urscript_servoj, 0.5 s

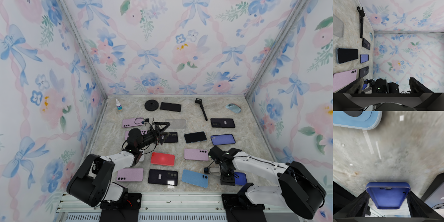R joints 37 74 30 -55 10 -45, 119 -251 14, -3 -23 -97, 99 -13 0, 72. L joints -22 80 23 57 38 -89, 302 72 211, 50 -87 0, 0 0 100, 91. Camera -117 75 885, 63 0 -78, 0 -100 0
servoj([0.6394, 1.2977, 0.5271, -0.9613, 0.1725, -0.7832]) # right
rq_move(55) # right
servoj([-0.3866, 1.4021, 0.4091, 0.9933, 0.6602, -1.5618]) # left
rq_move(2) # left

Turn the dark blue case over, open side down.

servoj([0.6394, 1.2984, 0.5274, -0.9614, 0.1733, -0.7834]) # right
rq_move(173) # right
rq_move(0) # left
